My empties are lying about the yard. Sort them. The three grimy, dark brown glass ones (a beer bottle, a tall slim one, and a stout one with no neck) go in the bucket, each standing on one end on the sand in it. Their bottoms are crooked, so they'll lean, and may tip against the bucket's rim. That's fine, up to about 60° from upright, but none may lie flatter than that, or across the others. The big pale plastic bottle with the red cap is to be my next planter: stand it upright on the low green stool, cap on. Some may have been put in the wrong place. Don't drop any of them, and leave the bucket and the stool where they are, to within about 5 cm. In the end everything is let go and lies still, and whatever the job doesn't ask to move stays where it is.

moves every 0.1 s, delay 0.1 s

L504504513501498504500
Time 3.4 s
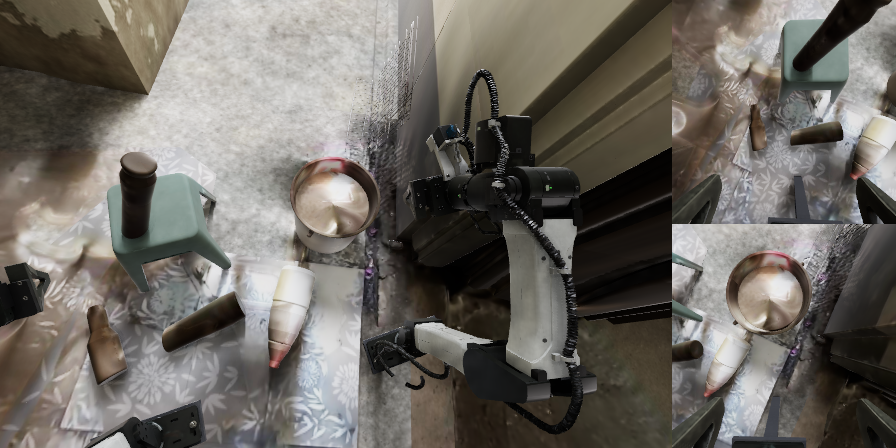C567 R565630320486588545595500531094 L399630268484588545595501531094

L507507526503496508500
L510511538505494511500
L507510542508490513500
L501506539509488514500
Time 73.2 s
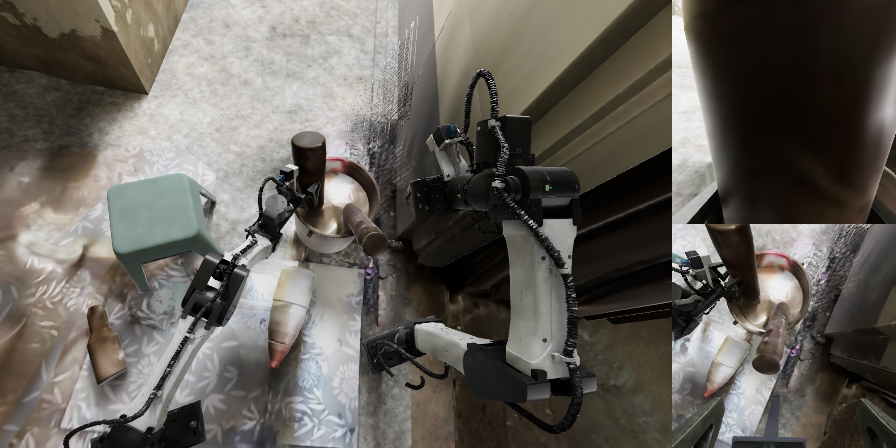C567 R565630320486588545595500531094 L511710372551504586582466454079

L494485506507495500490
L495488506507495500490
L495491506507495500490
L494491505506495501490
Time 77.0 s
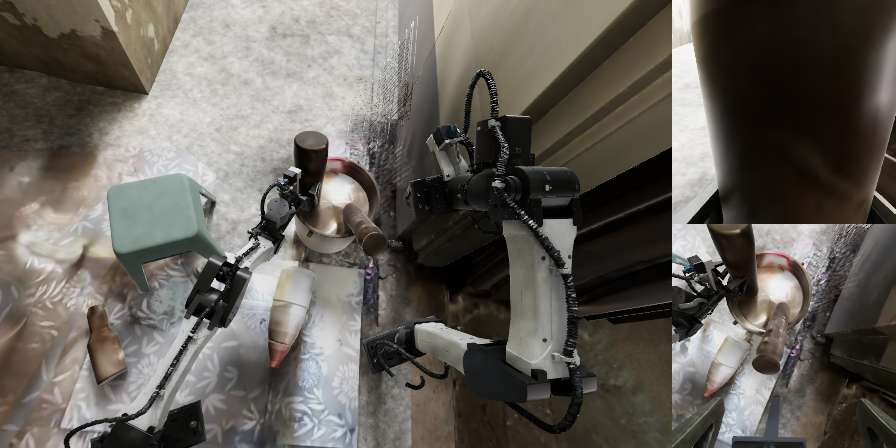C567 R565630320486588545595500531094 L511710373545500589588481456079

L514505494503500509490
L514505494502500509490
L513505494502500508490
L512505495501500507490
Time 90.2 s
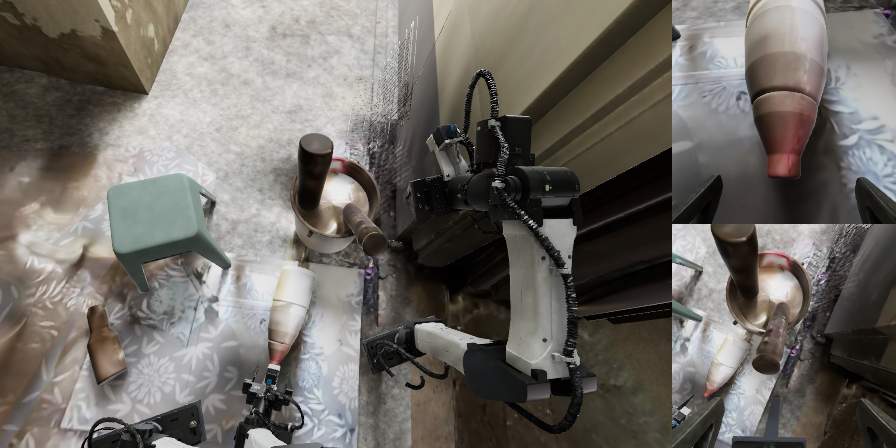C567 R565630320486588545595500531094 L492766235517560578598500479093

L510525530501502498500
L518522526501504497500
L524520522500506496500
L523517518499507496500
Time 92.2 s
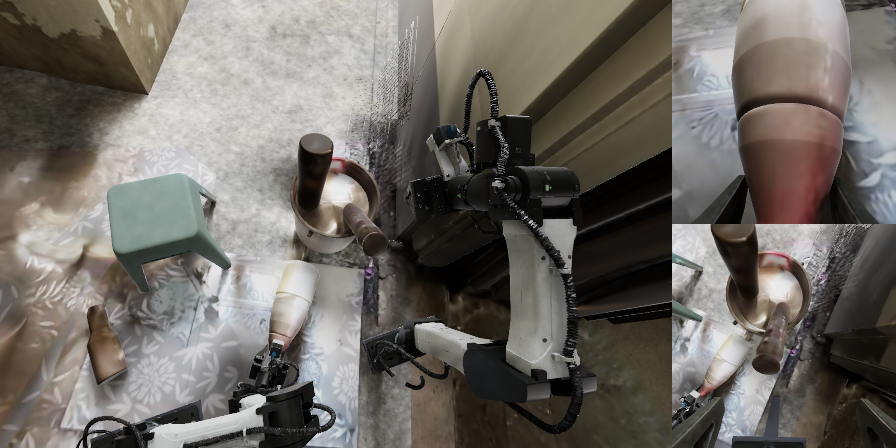C567 R565630320486588545595500531094 L494764249520563575597501474057

L508438515506497497490
L506439515505497497490
L505440516505497498490
L505440517505497498490
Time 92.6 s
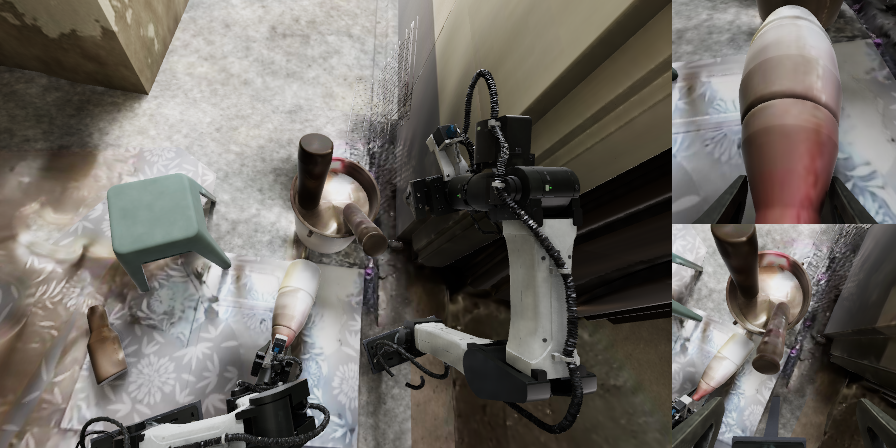C567 R565630320486588545595500531094 L496748252521563575597499474056

L503455514505497498490
L501471510505497499490
L498484505505497500490
L498488504504497500490
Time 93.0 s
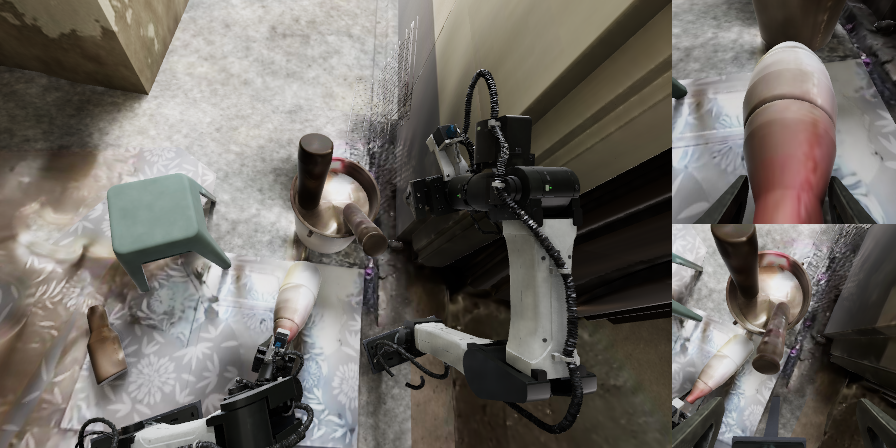C567 R565630320486588545595500531094 L497740255521562576597499474055

L498488504504497499490
L497488504504497499490
L498488504504497499490
L499488505504497498490
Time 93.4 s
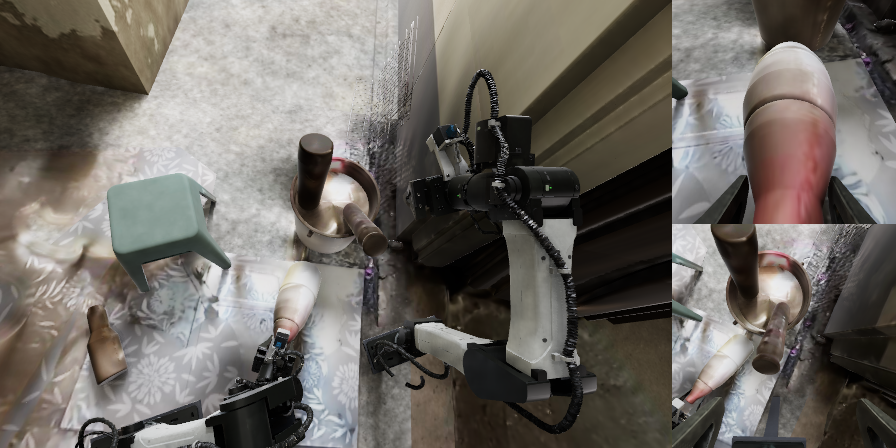C567 R565630320486588545595500531094 L497739255521562576597500474055

L499490505504497498490
L499493504504497499490
L499496503503498499490
L499497502502498499490
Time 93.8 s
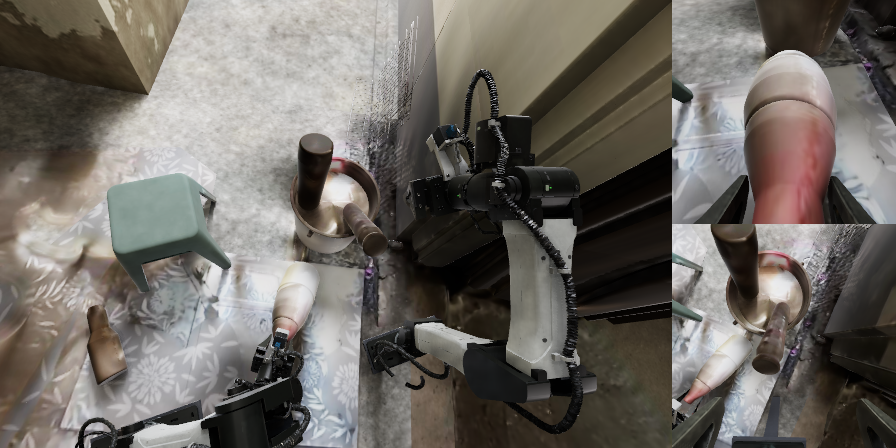C567 R565630320486588545595500531094 L496737255519560578597500476055

L500498502
hold
hold
hold
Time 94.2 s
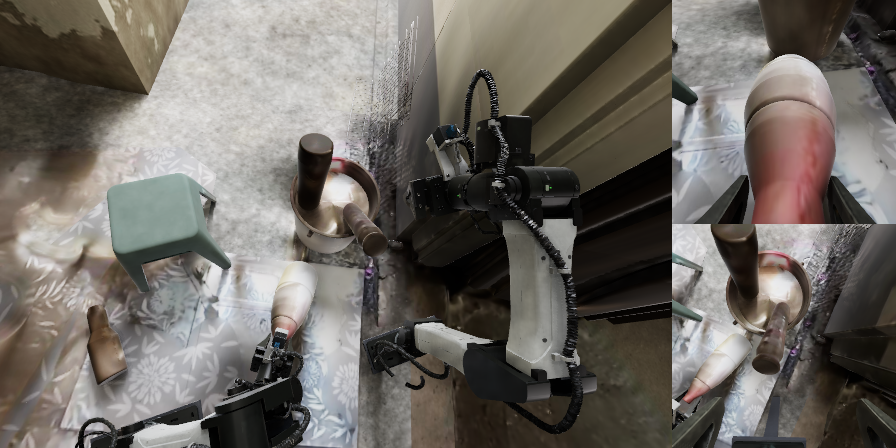C567 R565630320486588545595500531094 L496737256518559579597501477055

hold
hold
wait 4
L502496502497500500490
L502491504494500501490
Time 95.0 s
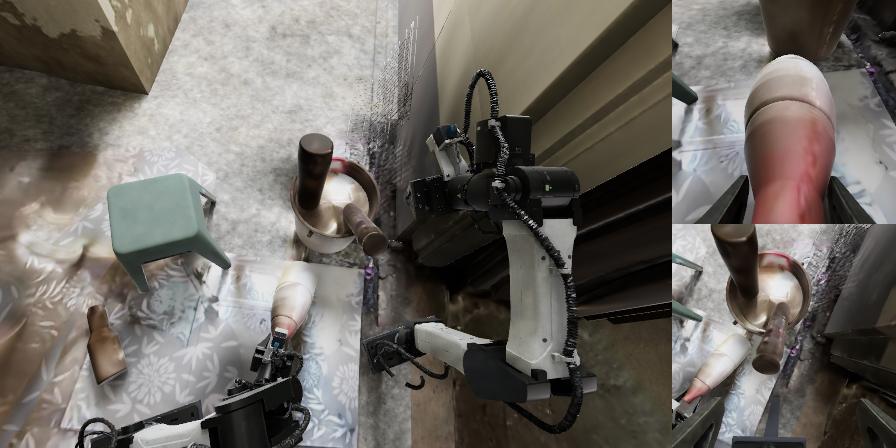C567 R565630320486588545595500531094 L496737256518559579597500477055

L504484507489500502490
L504483508485501504490
L503487508480503507490
L503491506477505509490
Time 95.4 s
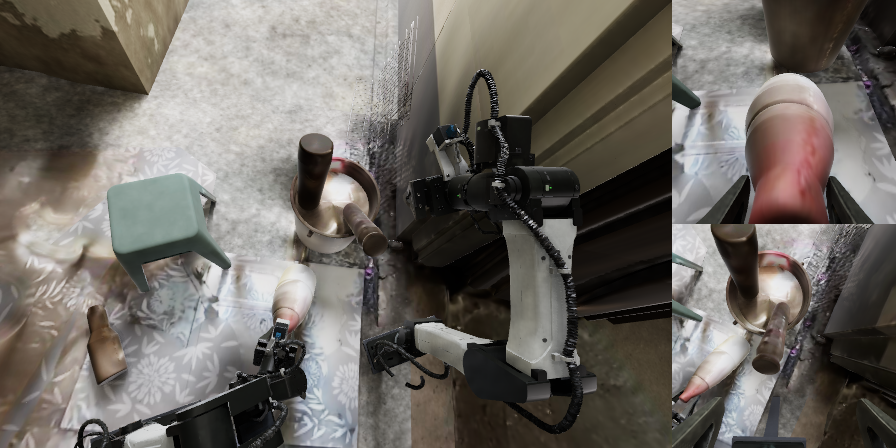C567 R565630320486588545595500531094 L498727262516563576598496482052

L504494507475507510490
L504494506473508511490
L505495507472509511490
L506495507471509510490
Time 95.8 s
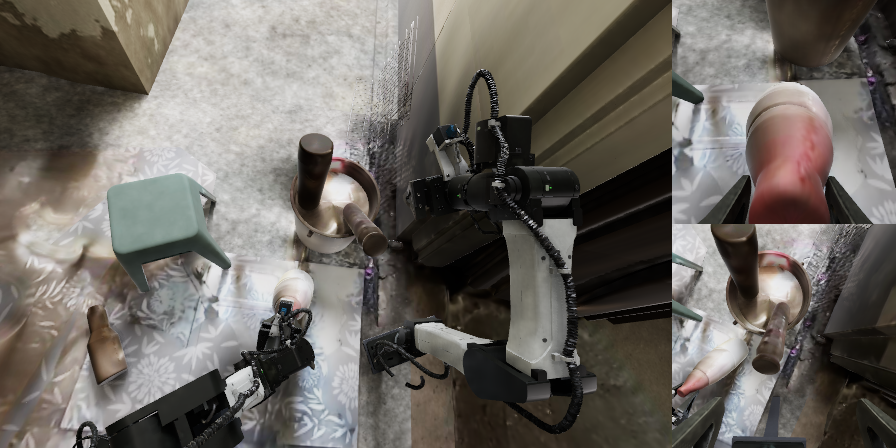C567 R565630320486588545595500531094 L499720270512576564599498484052

L507496507471509510490
L507495507471509509490
L508496508471509508490
L510498510471508507490
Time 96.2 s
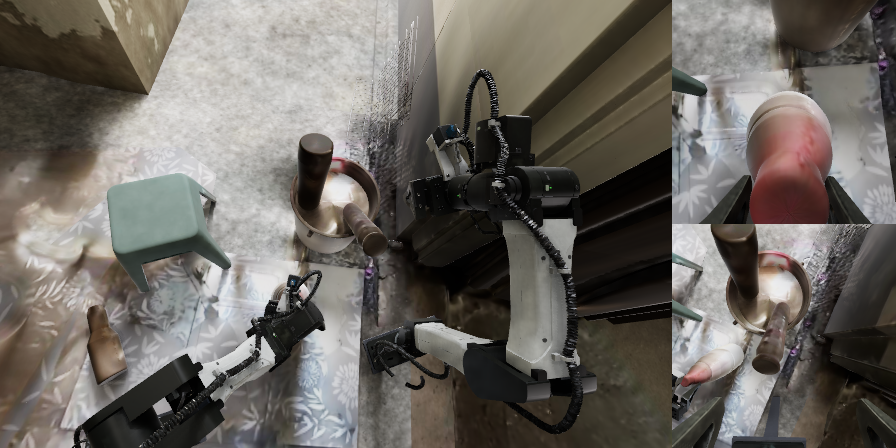C567 R565630320486588545595500531094 L501715278507588548599501483049

L510504512471508506460
L509507511471508506460
L506508501476507504460
L504510495476507504460
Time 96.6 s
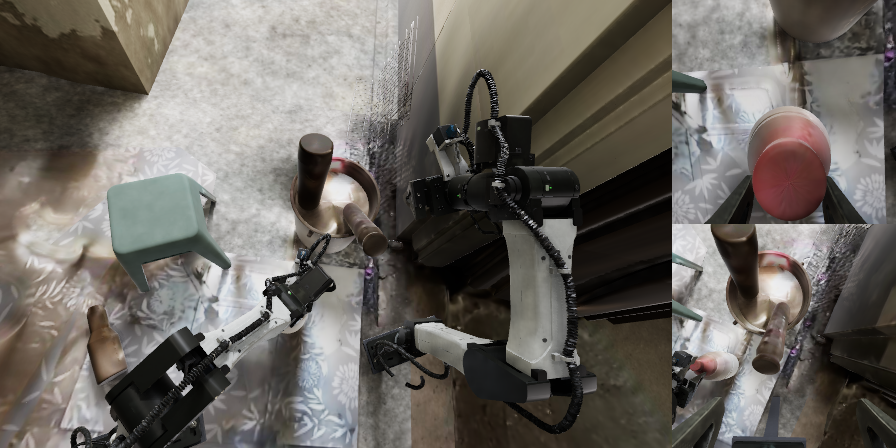C567 R565630320486588545595500531094 L504713289503594533598503483047

L504511490475507504490
L505512494476507503490
L504510492479505501460
L497521483477505503492
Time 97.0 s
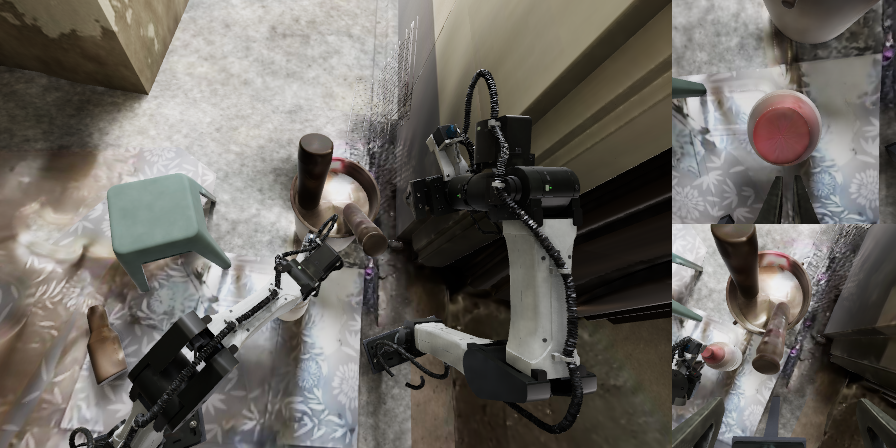C567 R565630320486588545595500531094 L508708297504596529598502481000

L492532473474505505500
L500500500500500500500
L500500500500500500500
L500500497
